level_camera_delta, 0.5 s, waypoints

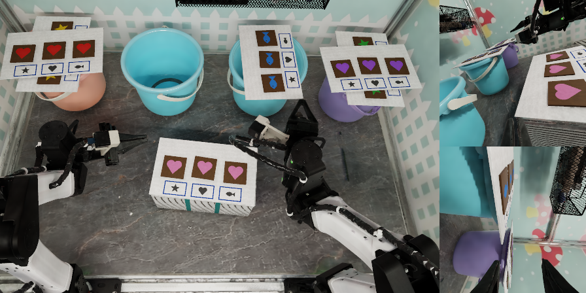R 224 658 400, 17 5 98, -2 -100 5, 44. L -158 712 342, 97 1 23, 22 32 -92, 0. Camera 873, 4 91 42, 100 -5 0

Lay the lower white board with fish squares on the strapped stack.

R497488505505505501501 L492490510508491502500
